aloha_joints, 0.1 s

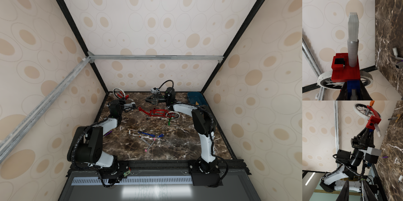R joints 28 125 88 39 -68 85, 407 86 253, -10 100 2, 12 3 -99, 22. L joints -3 90 41 37 -2 99, 464 287 201, 98 -1 -21, -20 16 -97, 13. Camera -55 63 793, 65 -1 -76, -1 -100 1
[-0.058, 1.569, 0.716, 0.651, -0.040, 1.728, 0.14, 0.493, 2.188, 1.535, 0.689, -1.181, 1.475, 0.23]

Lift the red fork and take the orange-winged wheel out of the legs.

[-0.045, 1.489, 0.673, 0.750, 0.168, 1.728, 0.00, 0.493, 2.188, 1.535, 0.689, -1.181, 1.475, 0.22]
